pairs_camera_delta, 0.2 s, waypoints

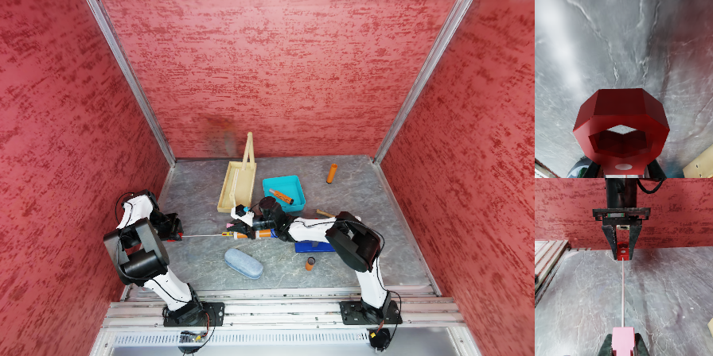R -139 186 821, -97 18 17, -2 -77 64, 13. L -351 230 862, 31 61 73, 0 -77 64, 27. Camera 888, 0 -64 -77

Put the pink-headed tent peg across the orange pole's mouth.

R: position x=+2 y=+10 z=+10 rotation rx=-0.3 ry=+0.3 rz=-0.2 grip=-13 | L: position x=-15 y=+0 z=+1 rotation rx=-0.1 ry=-3.1 rz=+2.5 grip=-27
